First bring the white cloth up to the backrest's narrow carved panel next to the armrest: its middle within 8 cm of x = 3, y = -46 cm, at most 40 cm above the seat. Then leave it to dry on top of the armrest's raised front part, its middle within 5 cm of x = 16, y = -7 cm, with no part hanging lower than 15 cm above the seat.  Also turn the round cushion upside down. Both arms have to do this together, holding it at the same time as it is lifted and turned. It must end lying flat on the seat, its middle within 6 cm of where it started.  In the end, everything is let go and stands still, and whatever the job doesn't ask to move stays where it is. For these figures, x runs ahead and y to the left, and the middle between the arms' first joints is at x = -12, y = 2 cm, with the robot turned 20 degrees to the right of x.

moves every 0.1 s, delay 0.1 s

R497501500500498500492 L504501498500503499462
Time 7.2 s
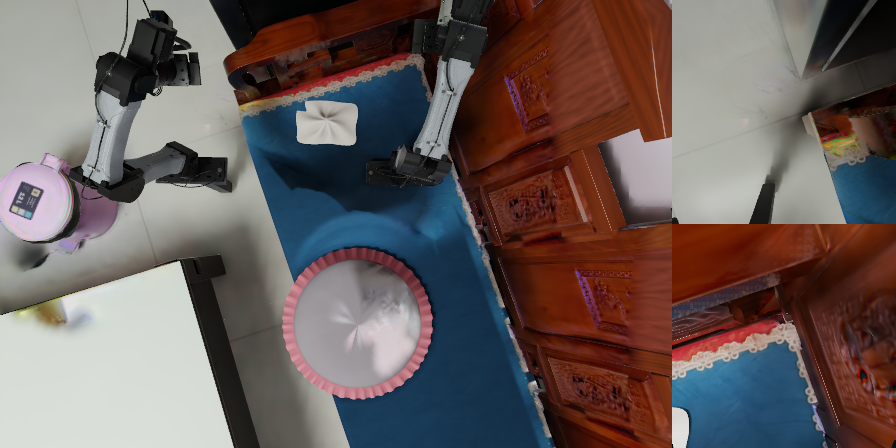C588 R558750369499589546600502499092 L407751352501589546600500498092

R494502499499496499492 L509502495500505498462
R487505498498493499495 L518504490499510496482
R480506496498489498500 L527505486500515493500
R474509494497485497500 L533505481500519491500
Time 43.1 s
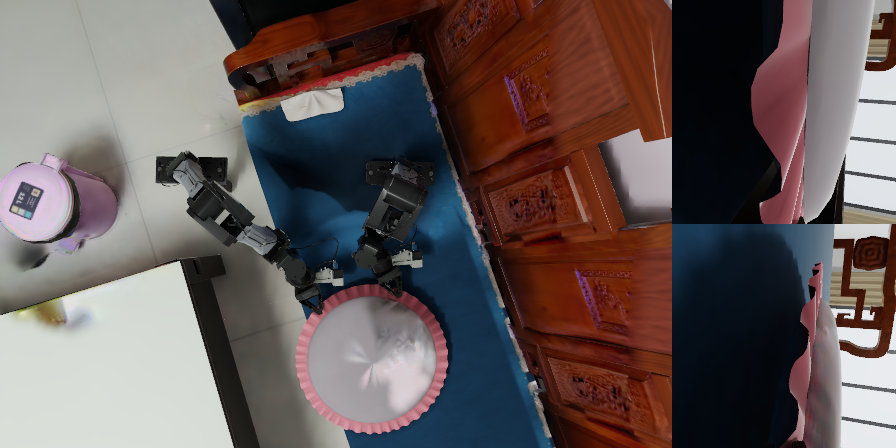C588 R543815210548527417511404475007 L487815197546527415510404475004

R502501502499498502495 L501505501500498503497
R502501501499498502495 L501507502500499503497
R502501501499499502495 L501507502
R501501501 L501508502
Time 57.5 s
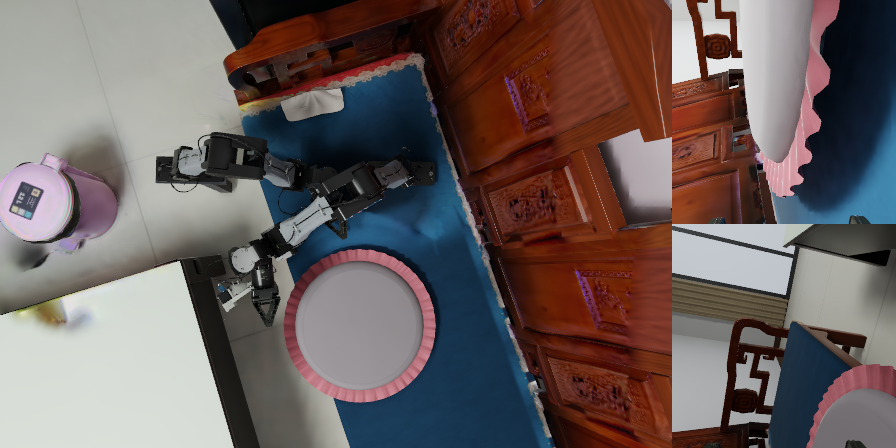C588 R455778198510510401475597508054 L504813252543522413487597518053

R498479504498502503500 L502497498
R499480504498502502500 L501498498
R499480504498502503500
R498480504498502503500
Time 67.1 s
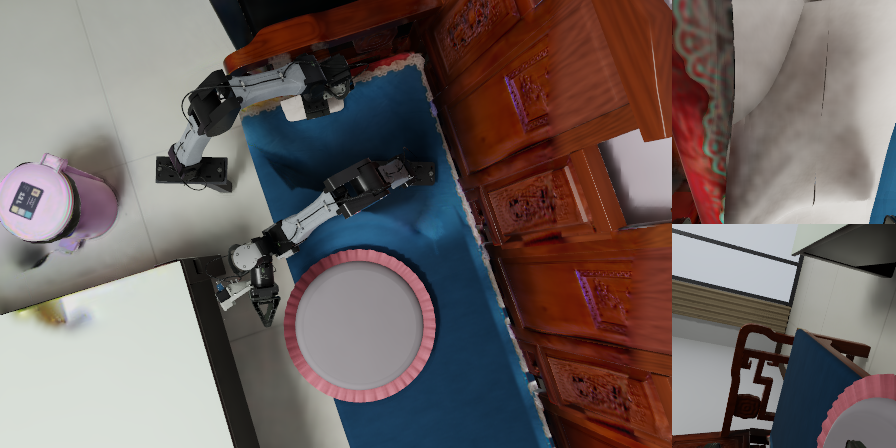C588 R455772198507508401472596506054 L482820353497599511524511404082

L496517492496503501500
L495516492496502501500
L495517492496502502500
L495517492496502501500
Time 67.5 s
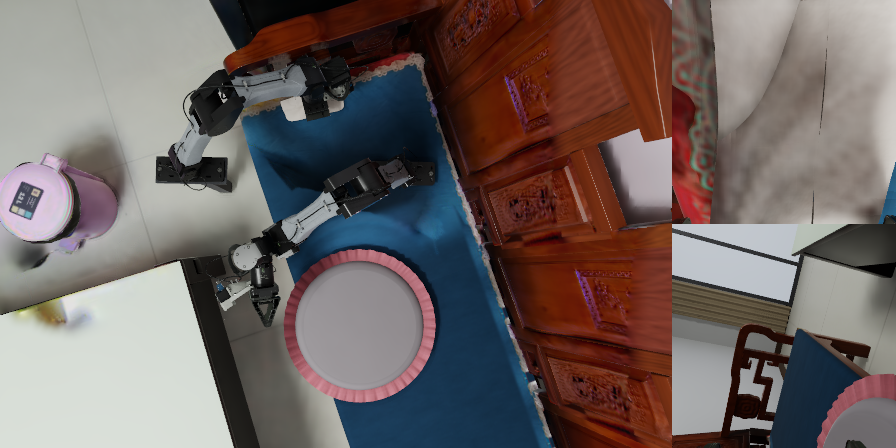C588 R455772198507508401472596506054 L482823353497599510524511403082

L495516492496502501500
L494517492496502502500
L494517492496502502500
L495514493497502501500
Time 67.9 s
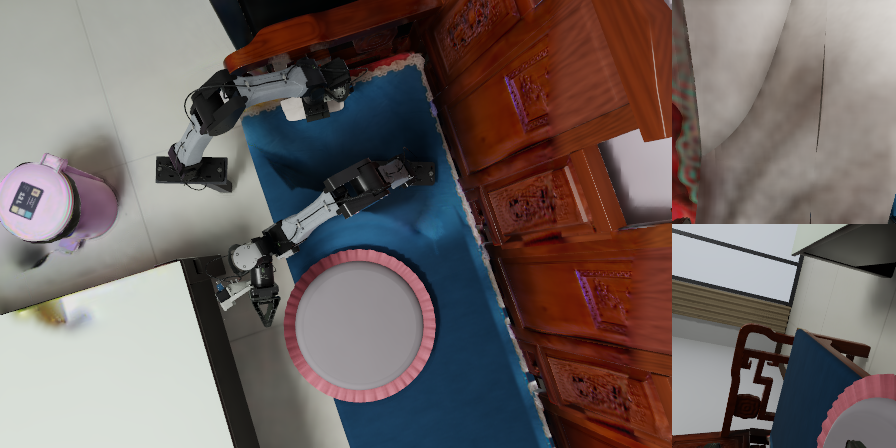C588 R455772198507508401472596506054 L481825353497599510524511403082

L495513492497502501500
L495513492497502502500
L494513492497502502500
L495513492497502502500
L495513492497502502500
L495513492497502502500
L495513492497502502500
L495513493497502501500
L495513492497502502500
L495513492497502502500
L495513492497502502500
L495513493497502502500
L496509494497502502460
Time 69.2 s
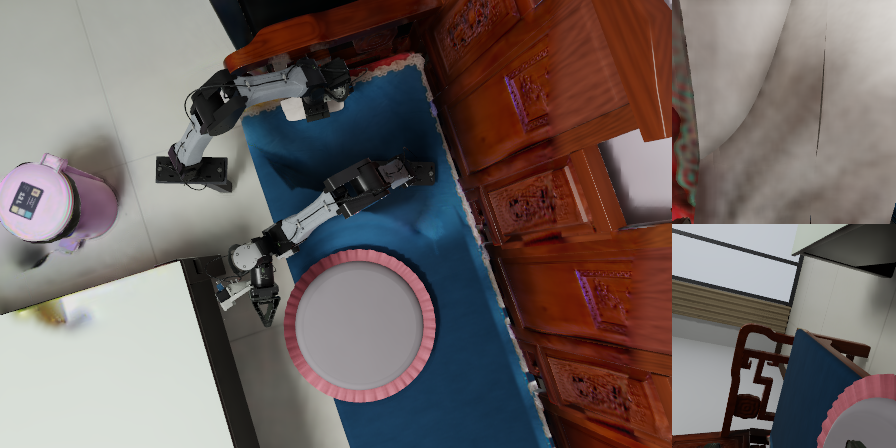C588 R455772198507508401472596506054 L482825353497599510524510403082

L497506495497502502460
L497506496498502502460
L498505497498502501460
L498505497498502501460
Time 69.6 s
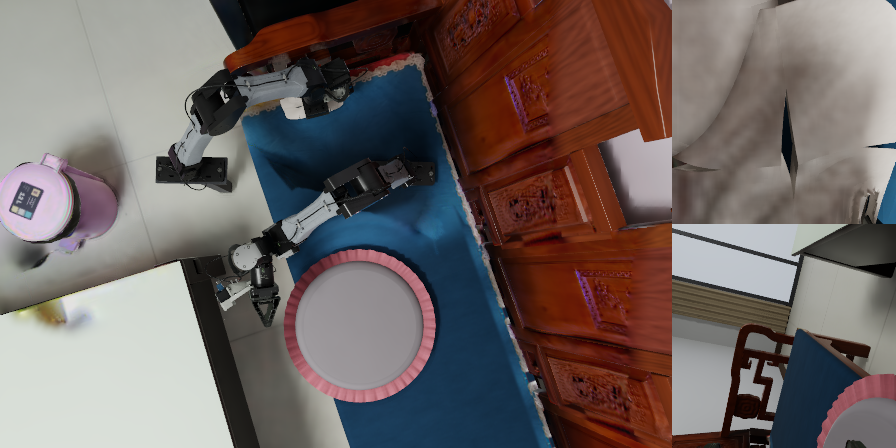C588 R455772198507508401472596506054 L482825352497600509524509403062

L498505497498502501460
L498505497498502501490
L498505497498502501490
L498505497498502501490
L498505497
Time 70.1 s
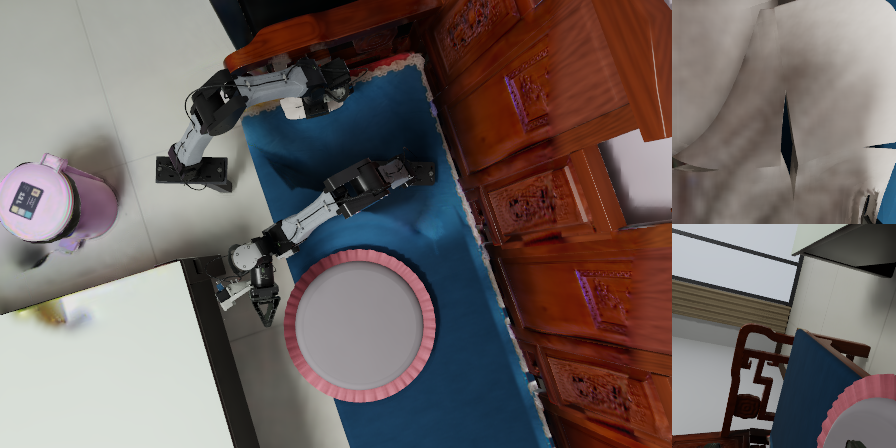C588 R455772198507508401472596506054 L482825352497600509523509403062

L498505498
L498505498
L498505498
L498505498
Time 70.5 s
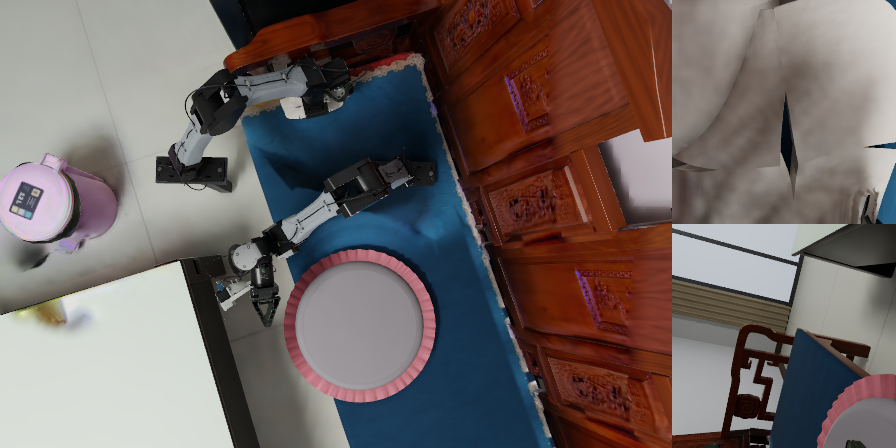C588 R455772198507508401472596506054 L482825352497600508522509403062

L498504498
L498504498
L498504498
L498504498
L498504498
L498504498
L498504498
L498503498499500501507
L498501498
L499500497
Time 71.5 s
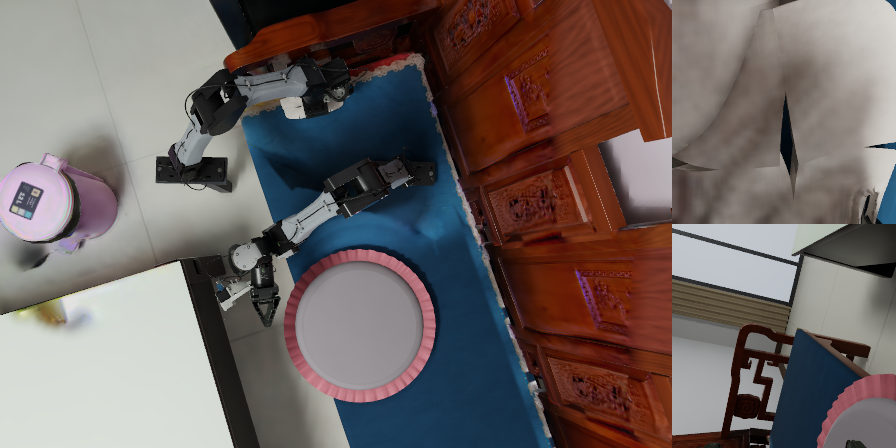C588 R455772198507508401472596506054 L482825352497600508522509403062

L499498497
L499496497
L499494496
L499492496
L501491497
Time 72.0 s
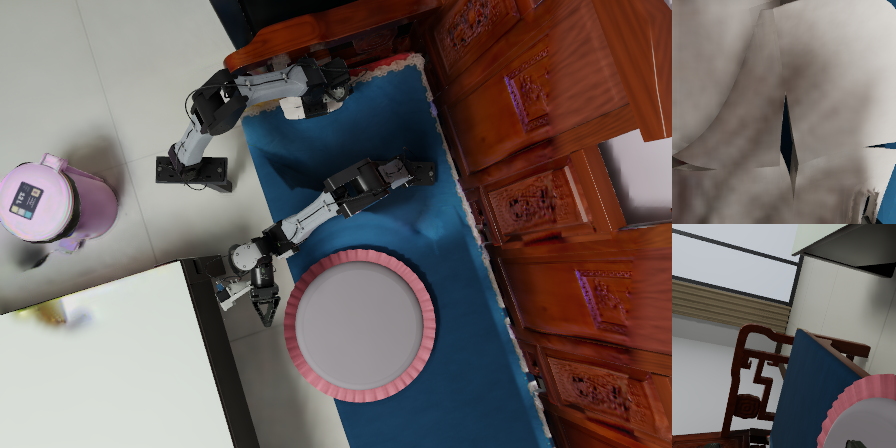C588 R455772198507508401472596506054 L481825352496600507522508403062

L503491498
L504491499
L505491499
L505491499
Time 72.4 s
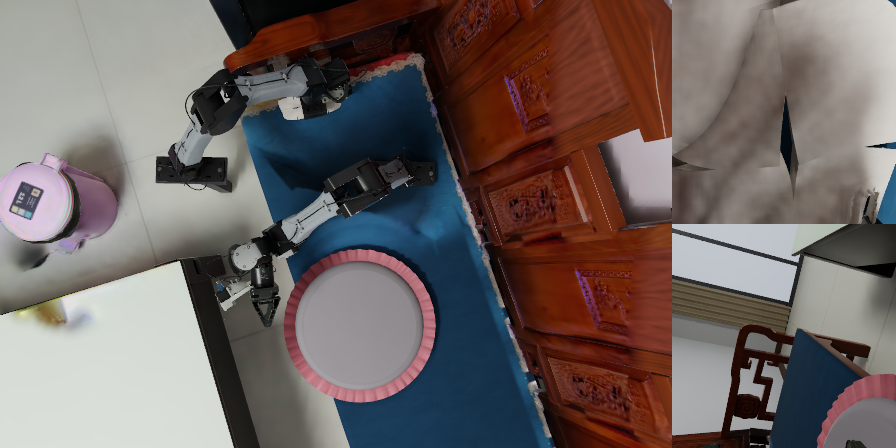C588 R455772198507508401472596506054 L480825351495600507522508403062

L505491499
L506491500
L506491501
L506492502501500497500
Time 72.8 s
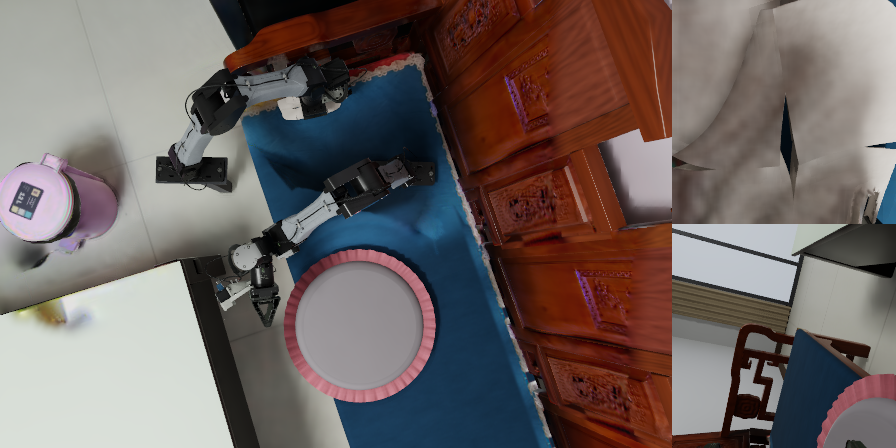C588 R455772198507508401472596506054 L480825351494600506522508403062

L505493502
L504494501
L503494501
L503494501
L502495501
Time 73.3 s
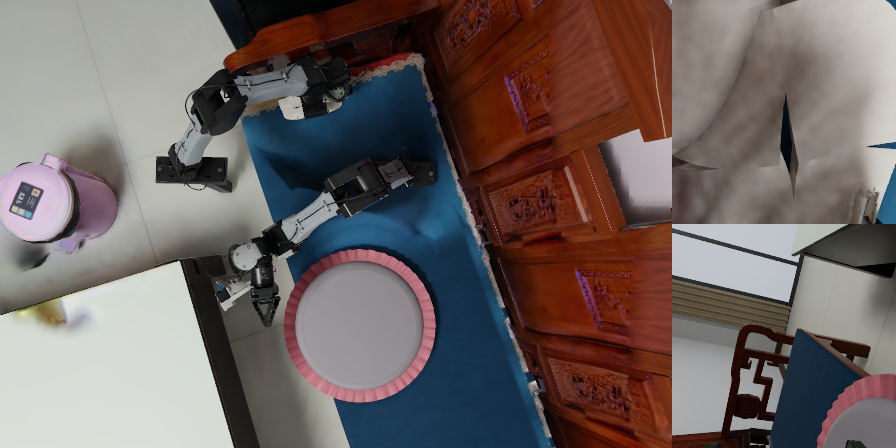C588 R455772198507508401472596506054 L480825351495600506522507403062

L501495501
L501496501
L501496500
L501496500
L500496501
L500497501
hold
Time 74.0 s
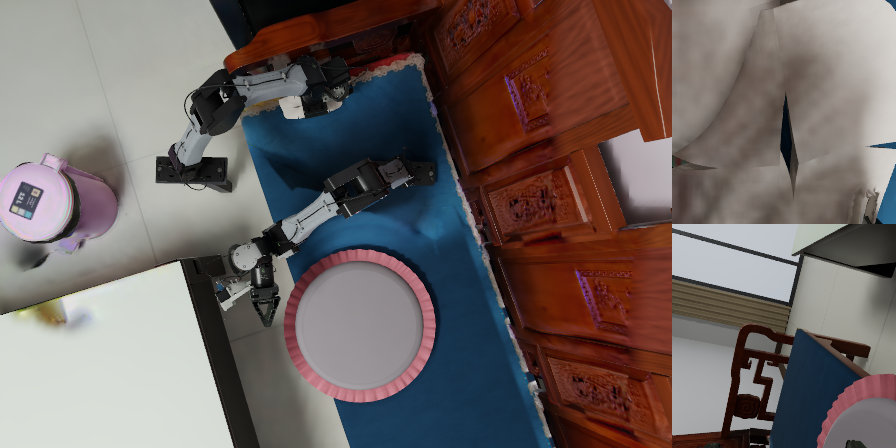C588 R455772198507508401472596506054 L481823352496600507522508403062

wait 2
L501493498501502500500
L501486496502504501500
L503468494504509500500
L507454492506514499500
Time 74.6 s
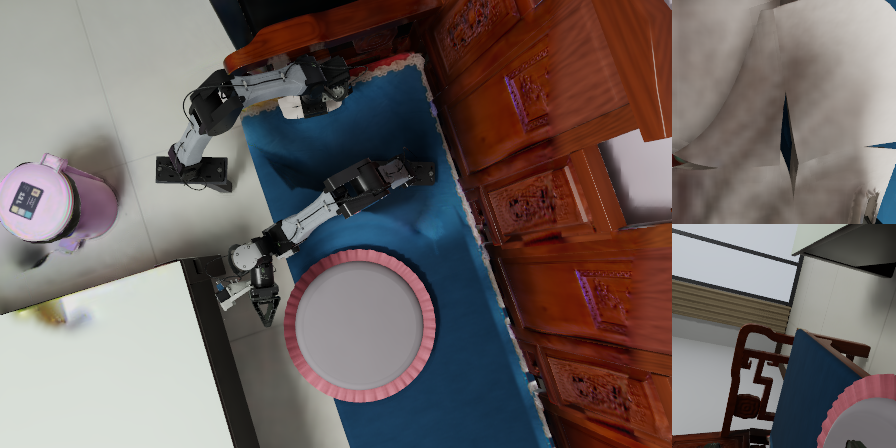C588 R455772198507508401472596506054 L480821351495600507521507403062

L508441491508517497500
L507435492510519496500
L503433493510519496500
L502433493511519496500
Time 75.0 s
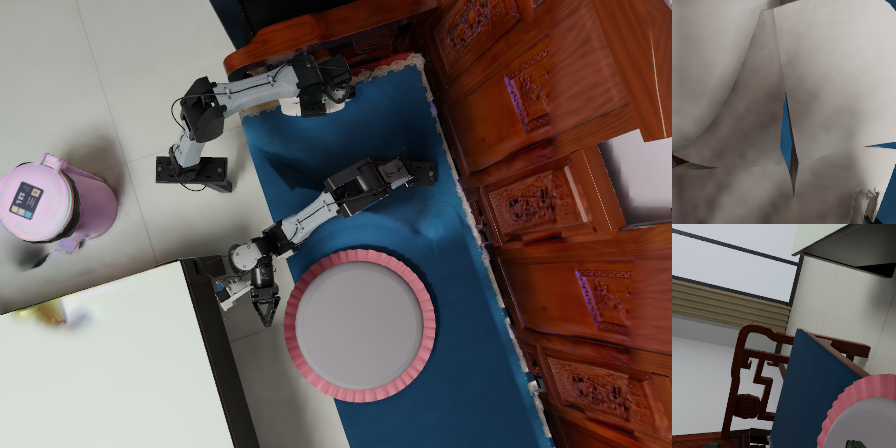C588 R455772198507508401472596506054 L482801346501599512506512401062

L500435494511519495500
L499436494512519494500
L495436496512519494500
L493435497512520494500
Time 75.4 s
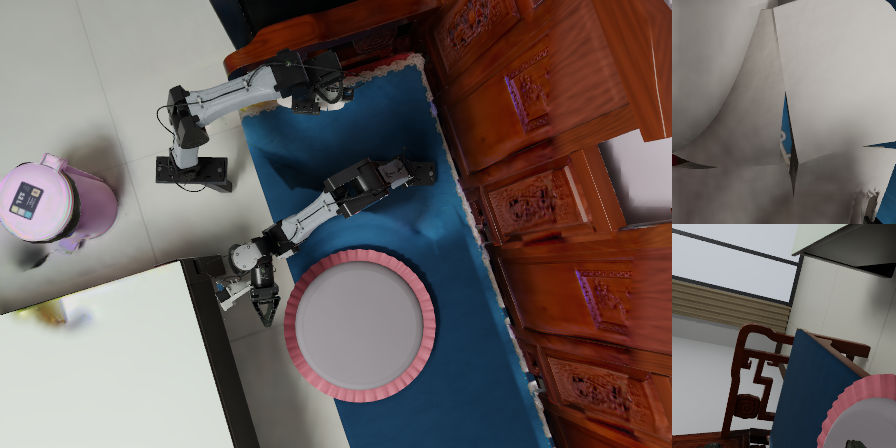C588 R455772198507508401472596506054 L482778343512597520490521403062

L489436505513520494500
L486438512515521494500
L483451527515521497500
L481463540515519500500
